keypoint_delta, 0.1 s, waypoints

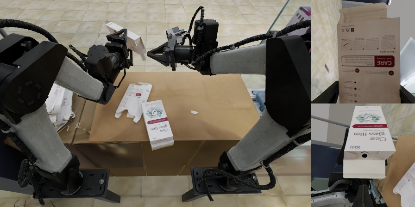R -11 340 453, -96 16 22, 20 96 19, 0. L -102 346 534, 29 -13 95, -10 -99 -10, 81. Camera 555, 1 82 58, 100 -2 0

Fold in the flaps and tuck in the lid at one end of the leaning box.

R481498490498500489498500490 L499500500503504501501496499
